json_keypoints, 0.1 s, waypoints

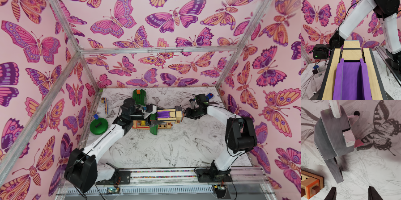R 384 -198 71, 27 41 -87, 1 -91 -42, 40. L 245 10 308, -3 -100 -5, -97 4 -22, 66. Camera -105 73 888, 62 0 -78, -2 -100 -1
{"right": {"points": [350.6, -246.7, 175.4, 383.2, -170.2, 83.8, 383.8, -224.9, 58.2]}, "left": {"points": [248.4, 129.4, 314.8, 202.7, 11.4, 299.0, 286.9, 7.8, 318.0]}}

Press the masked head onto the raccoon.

{"right": {"points": [321.4, -254.7, 162.2, 372.0, -163.0, 96.6, 385.4, -212.0, 65.4]}, "left": {"points": [248.6, 129.4, 314.9, 222.7, 10.6, 303.5, 266.9, 8.6, 313.4]}}
